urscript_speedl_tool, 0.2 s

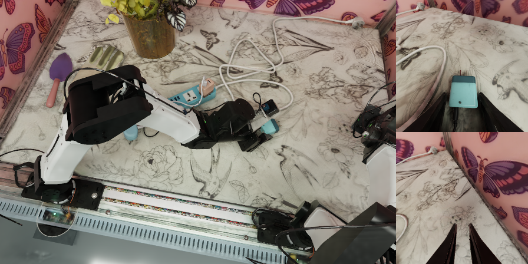R 442 580 311, 46 65 60, 79 0 -61, 24. L 188 688 340, 79 53 30, 35 0 -94, 59. Camera 700, 0 90 43, 100 0 0

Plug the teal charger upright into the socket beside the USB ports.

speedl(in_tool([0.000, 0.000, 0.000, 0.00, 0.00, 0.00]), a=5) # right
rq_move(188) # right
speedl(in_tool([0.000, 0.000, 0.000, -0.01, 0.00, -0.03]), a=5) # left
rq_move(115) # left
